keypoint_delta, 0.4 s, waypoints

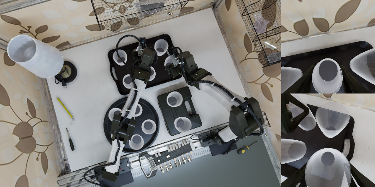R 170 898 273, -35 79 51, 82 0 57, 75. L 3 893 345, -9 63 77, 100 3 9, 63. Camera 974, 0 99 11, 100 0 0

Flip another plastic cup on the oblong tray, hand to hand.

R497498503533500523466500476 L500502501512501501489500499
